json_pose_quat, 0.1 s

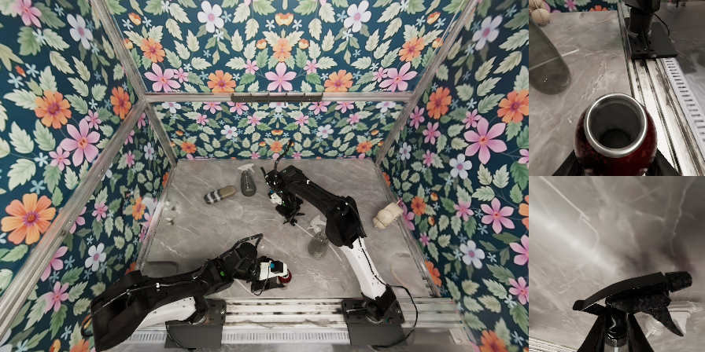R 338 -43 74, -13 -13 -98, 68 -73 1, 18. L 87 14 108, -4 -87 -48, -100 5 -2, 48. Camera -113 69 903, 64 0 -77, -1 -100 0
{"right": {"position": [0.338, -0.043, 0.074], "rotation": [0.039, 0.927, 0.362, -0.086], "gripper": 0.018}, "left": {"position": [0.087, 0.014, 0.108], "rotation": [0.363, 0.589, -0.629, 0.355], "gripper": 0.048}}

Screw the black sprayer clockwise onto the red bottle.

{"right": {"position": [0.337, -0.044, 0.049], "rotation": [0.037, 0.926, 0.362, -0.101], "gripper": 0.007}, "left": {"rotation": [0.364, 0.588, -0.629, 0.356], "gripper": 0.037}}
